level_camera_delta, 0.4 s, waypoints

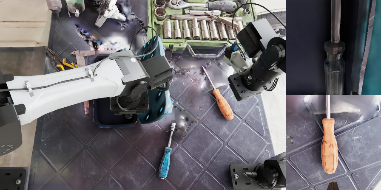R 306 603 235, 0 100 -1, 94 0 35, 0. L -7 653 200, -1 100 -1, 100 1 4, 37. Camera 704, 5 94 35, 100 -5 0

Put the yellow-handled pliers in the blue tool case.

R500500500500500500500 L497455505500507499499
